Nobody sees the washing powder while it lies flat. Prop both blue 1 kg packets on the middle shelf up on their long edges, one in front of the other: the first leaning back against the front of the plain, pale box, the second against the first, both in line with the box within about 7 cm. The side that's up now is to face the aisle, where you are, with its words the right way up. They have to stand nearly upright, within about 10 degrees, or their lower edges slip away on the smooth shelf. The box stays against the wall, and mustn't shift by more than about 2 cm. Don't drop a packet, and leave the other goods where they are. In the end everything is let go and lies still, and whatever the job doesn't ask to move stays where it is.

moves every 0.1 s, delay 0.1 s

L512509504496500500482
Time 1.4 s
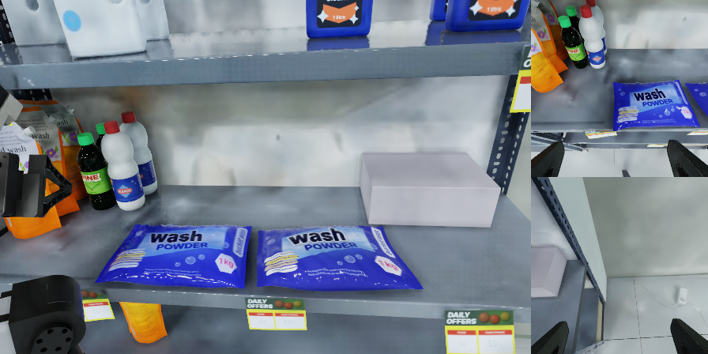C526 R663531362512554584599501485092 L422549353511553584599499487092

L523517508493499501482
L533524512490499501491
L536527513488499502481
L536528513487499500482
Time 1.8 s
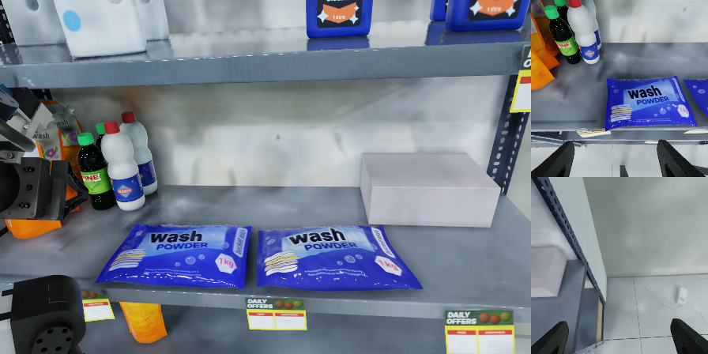C526 R663531362512554584599501485092 L429554355510559580599500487069

L536527512488499499492
L534530511487502500481
L537531511487504500481
L536530511488502499491
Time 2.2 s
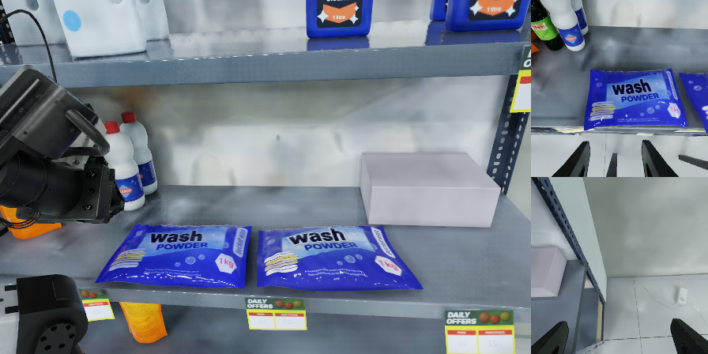C526 R663531362512554584599502485092 L443563361511568573599496489038

L534531511488502498480
L534530511489501497480
L533530511489502497491
L533530511488502496481
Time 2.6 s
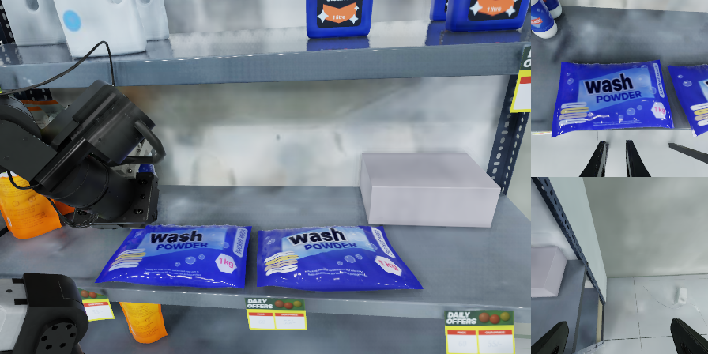C526 R663531362512554584599502485092 L455572366514575565599493486019

L532530511488502496481
L532529511488502496500
L532529512489503495500
L532528513489503494500
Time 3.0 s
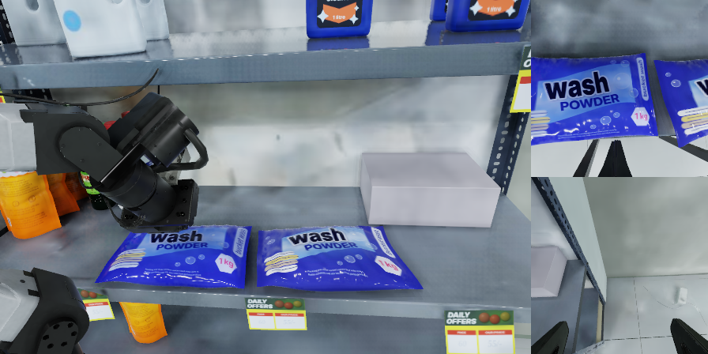C526 R663531362512554584599502485092 L466580371519580557598487485000

L532528513489503494500
L531527514489503494500
L532524517490504493500
L531518519492504492500
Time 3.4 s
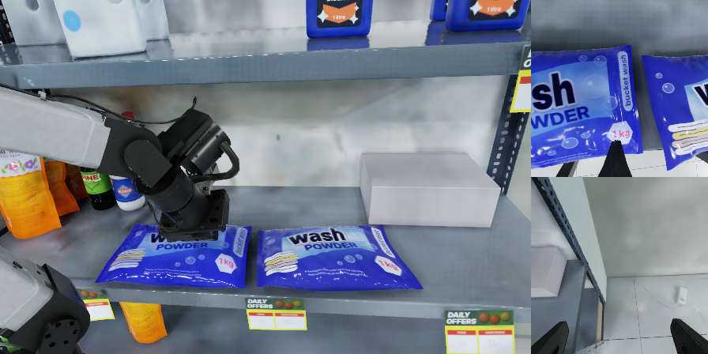C526 R663531362512554584599502485092 L475591376523586546597482486000

L526508516495504493500
L522503516496503493500
L520501518497503494500
L519502519497503494500
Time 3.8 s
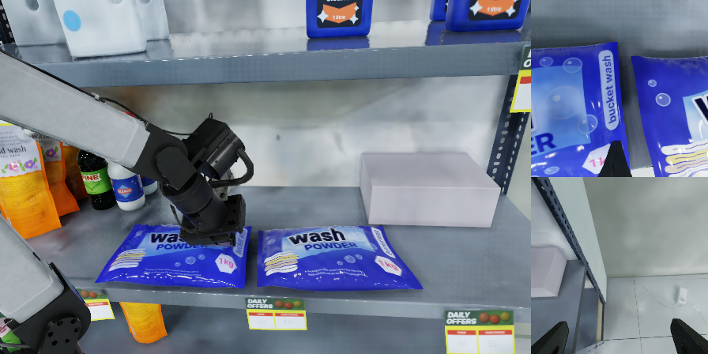C526 R663531362512554584599502485092 L481596380528587540596476485000

L517502517498503495500
L515500515499503495500
L513499513500502495500
L512498513500502496500
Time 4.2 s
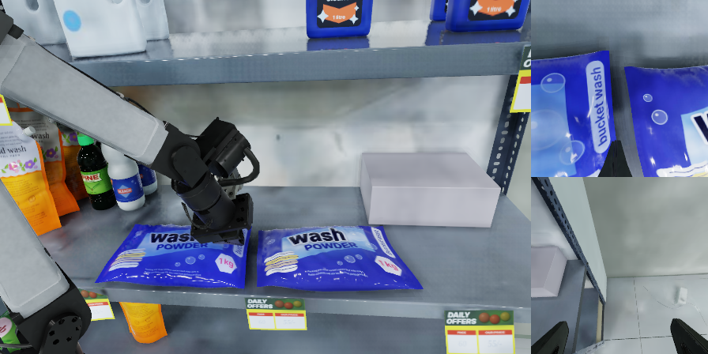C526 R663531362512554584599502485092 L484598384530588537595473485000

L511498513500502496500
L511498514500502496500
L511498513500502496500
L510497510500502497500
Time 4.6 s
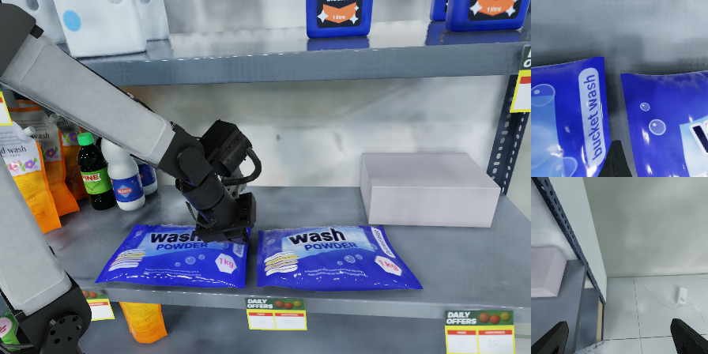C526 R663531362512554584599502485092 L485600386532588536595471485000

L509495509501501497500
L507494508502501497500
L506495508
L506495508
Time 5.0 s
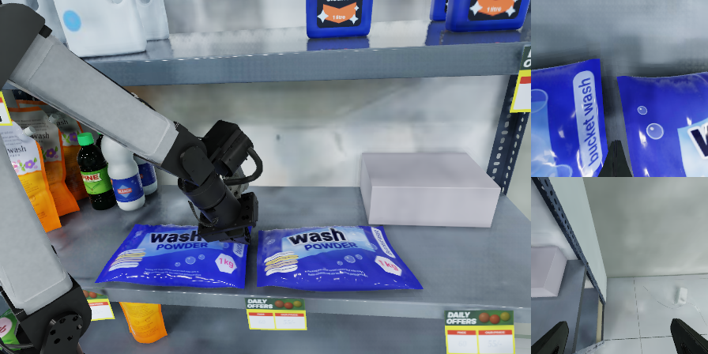C526 R663531362512554584599502485092 L487600386534588535594470485000

L505496507
L504496506
L503497504
L502499502
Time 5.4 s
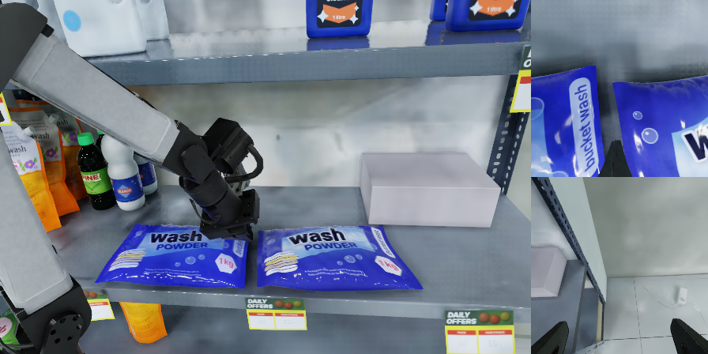C526 R663531362512554584599502485092 L487599388535587536594469484000

hold
hold
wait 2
L501507503500498498500
L502515506499495497500
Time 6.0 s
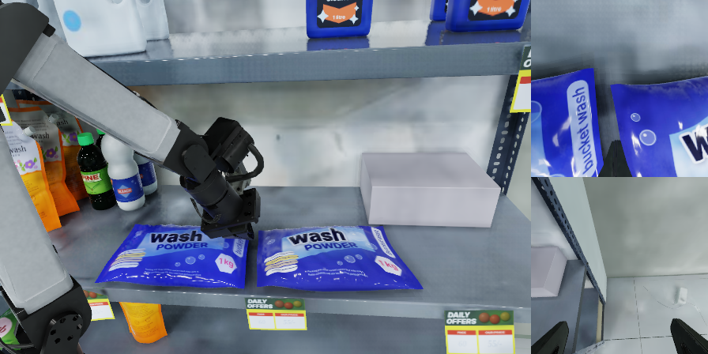C526 R663531362512554584599502485092 L489599389537585537593467484000

L499520502497495498500
L495523495496496500500
L494518493496498501500
L494516491496498502500
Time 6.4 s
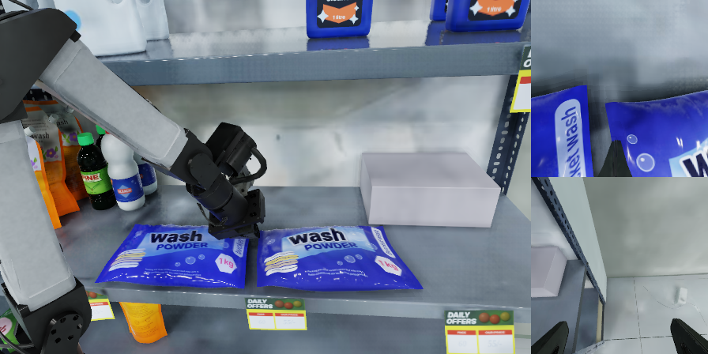C526 R663531362512554584599502485092 L490602392538584539592465485000

L503512491497500502500
L511509491498501502500
L520508495501506502500
L529507498504511503500
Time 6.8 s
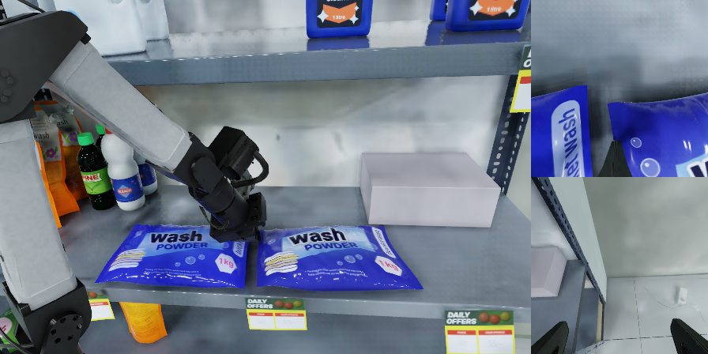C526 R663531362512554584599502485092 L492603393537584540593466485000

L534507495504514502500
L535507492504516503500
L534508487505515502500
L533510484505514501500
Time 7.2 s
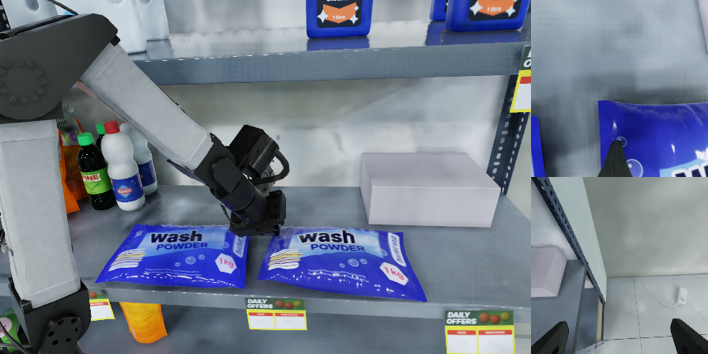C526 R663531362512554584599502485092 L502602396541581543591468473000

L522511482502511501500
L518513480500509501500
L517514478499508501500
L518515477498508501500
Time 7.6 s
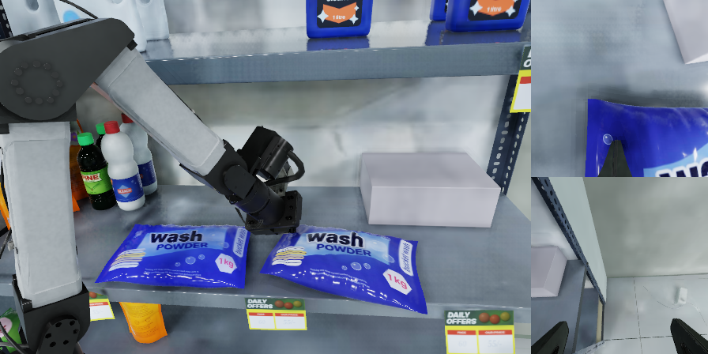C526 R663531362512554584599502485092 L510601396547575546587468463000

L515516477497507501500
L508517480496507502500
L502518482495506502500
L498518484494506503500
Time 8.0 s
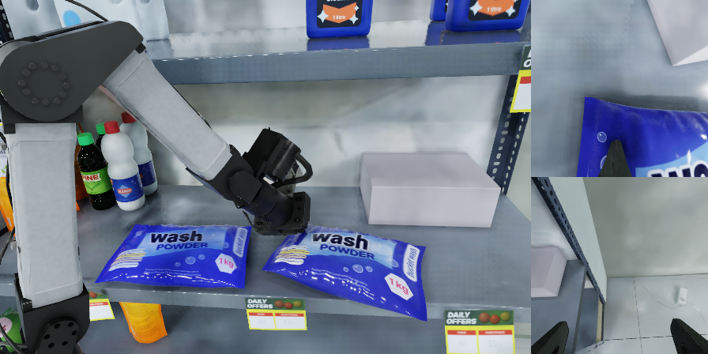C526 R663531362512554584599502485092 L513601396549573547586468461000

L495518485494505503500
L493518487494505503500
L493518487494504503500
L494518485494504503500
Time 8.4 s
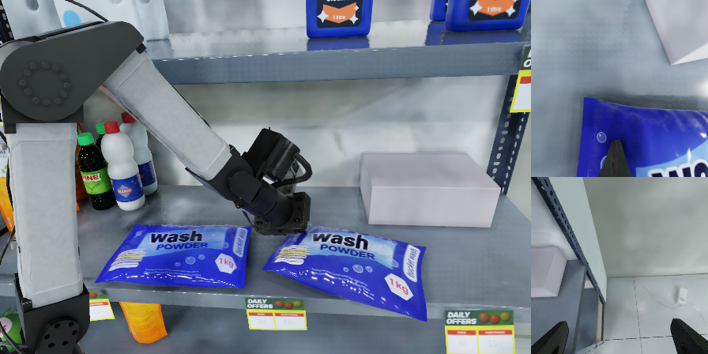C526 R663531362512554584599502485092 L513601396550573546585468459000

L494518485494504503500
L494518485495503503500
L494518485495503503500
L494518485495503503500
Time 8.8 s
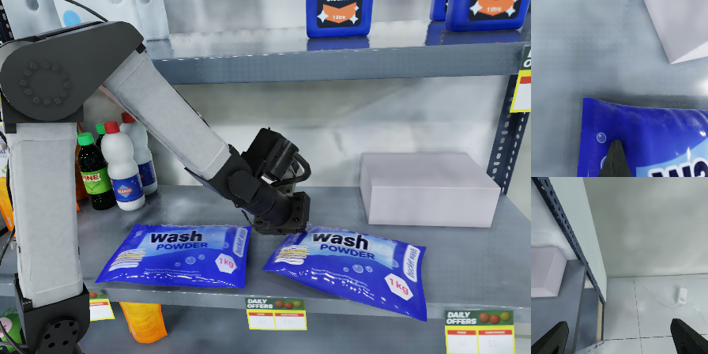C526 R663531362512554584599502485092 L513601396551573546585467458000

L494518486494502504500
L493517487494502504500
L493516488495501504500
L494515489495501503500
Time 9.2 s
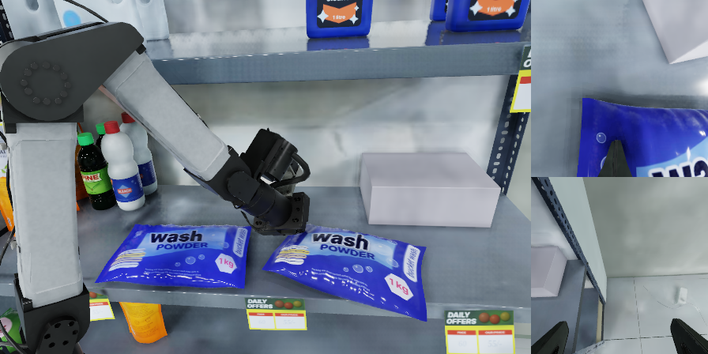C526 R663531362512554584599502485092 L513601396551573545584467458000

L494515490496501503500
L494515490496501503500
L494514490495501504500
L494514490495501504500
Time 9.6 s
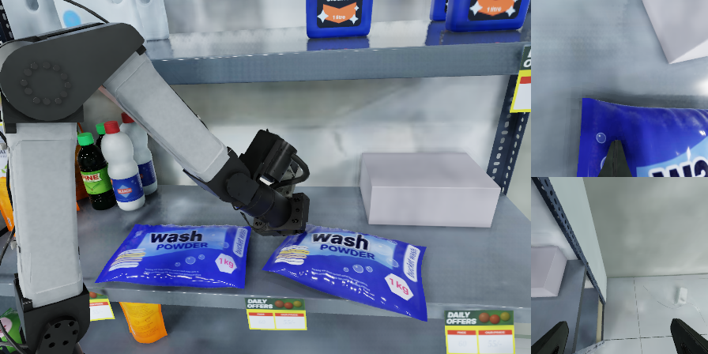C526 R663531362512554584599502485092 L513601395552572546584467457000

L494514490495501504500
L494514490495501504500
L495514490495501504500
L494514490495501504500
L494514490495501504500
L494514490495501504500
L495501494497504506500
L495489499498508509500
L481489500502511509500
L469490502508513507500
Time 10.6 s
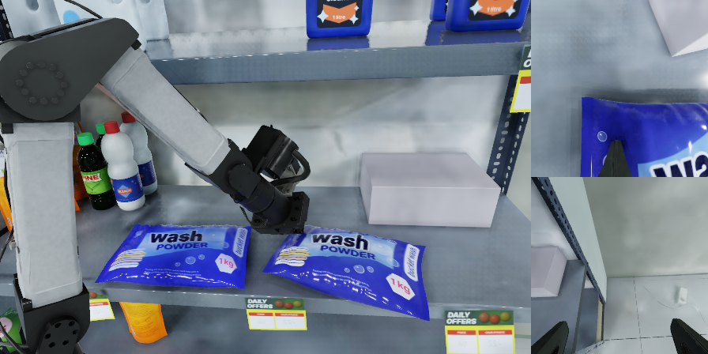C526 R663531362512554584599502485092 L512601394549577541584470455000

L474490503509511504500
L477493508511510504500
L481494514512510503500
L487499515510507502500
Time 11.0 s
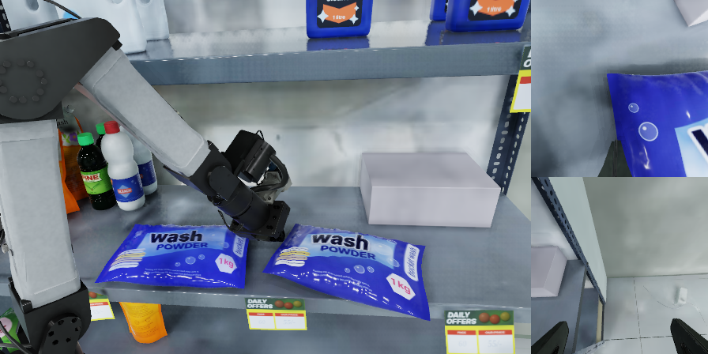C526 R663531362512554584599502485092 L501605392547581536580477445000

L498496521511504498500
L507494519510501497500
L507495516508499498500
L509494511506498500500
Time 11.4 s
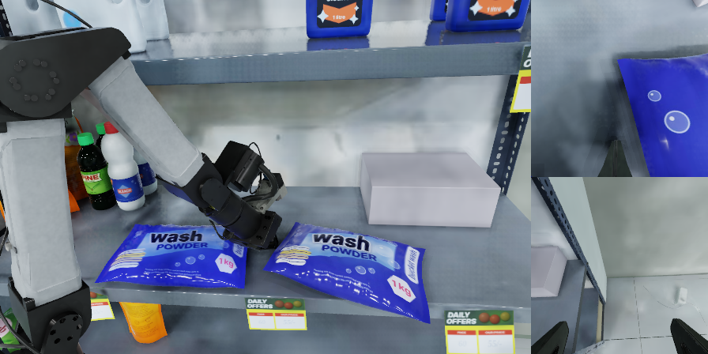C526 R663531362512554584599502485092 L500608393550579536576479439000

L512493507505498500500
L519492504505498501500
L527491500505500501500
L533491498505502501500
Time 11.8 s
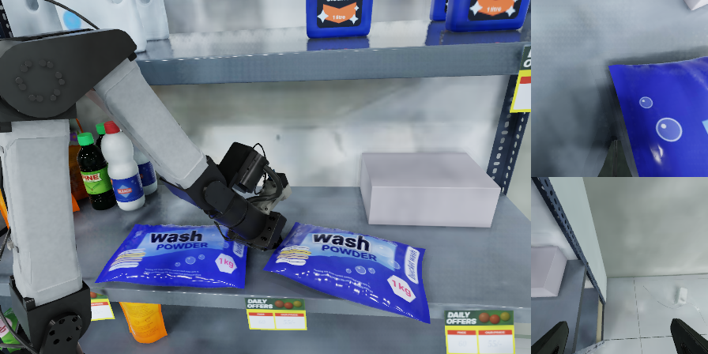C526 R663531362512554584599502485092 L502608393550578537576481437000

L534491498505503500500
L530491497504504499500
L527491493500501495500
L525491492498499493500
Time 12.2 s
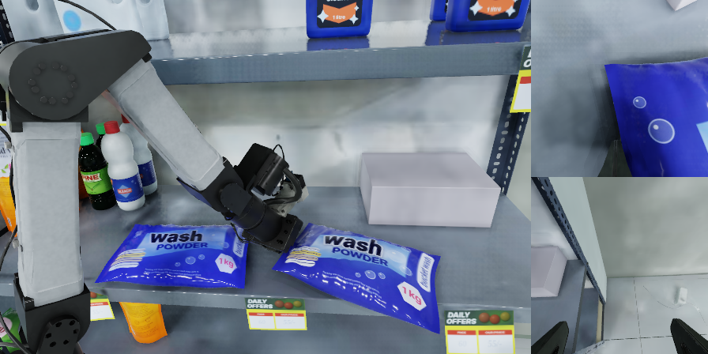C526 R663531362512554584599502485092 L508608391549578539574486435000

L526491490496498492500
L526492489496499492500
L521492493497500492500
L516492498498501494500
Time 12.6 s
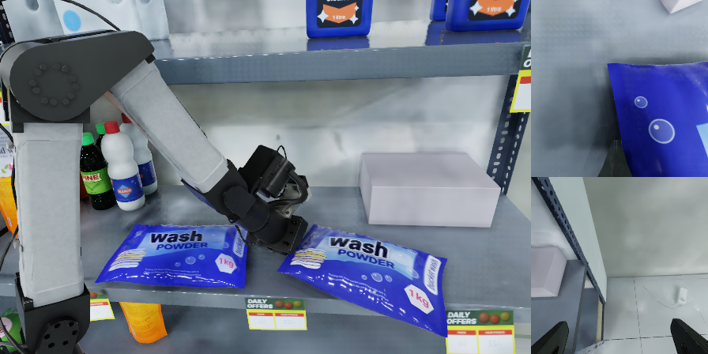C526 R663531362512554584599502485092 L511608390550578539576482438000

L512492501498501495500
L510492503499502495500
L508492505499502495500
L508492505499501495500
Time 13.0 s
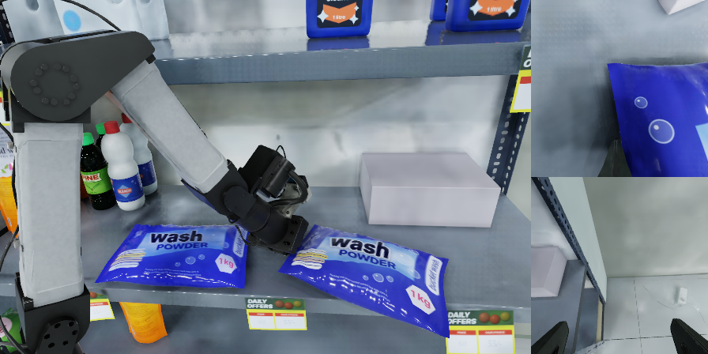C526 R663531362512554584599502485092 L511608390551577537576479438000

L508492505500501496500
L508492505501501497500
L508492505502500497500
L508492505502500497500
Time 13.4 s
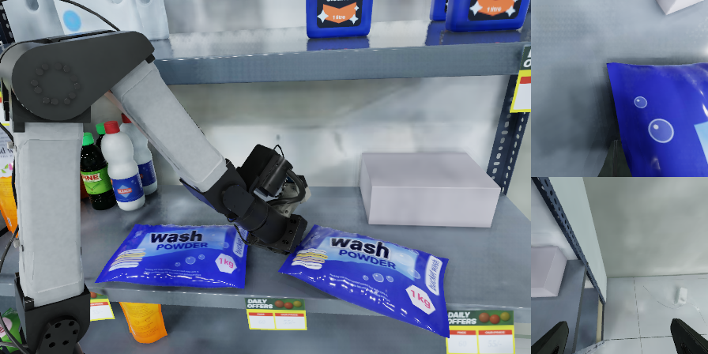C526 R663531362512554584599502485092 L511608389553577535575477438000

L508493505
L507493505
L507493505
L507493505
L507493505
L506493505
L506493505
L506493504
L506493504
L505493504
L505493504
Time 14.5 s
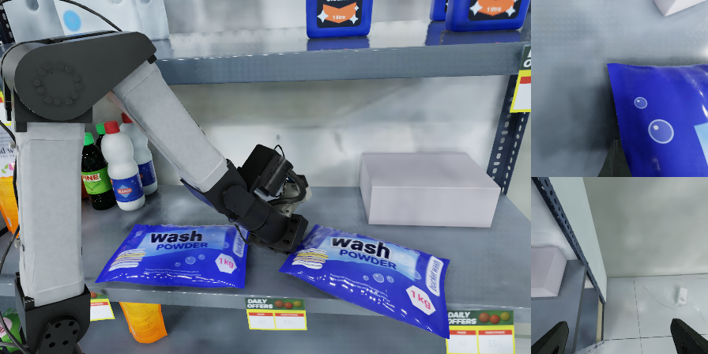C526 R663531362512554584599502485092 L512608390553577535575477438000

L504494503
L504494503
L503494503
L503494503
L503494503
L503494503
L503495502
L502496501
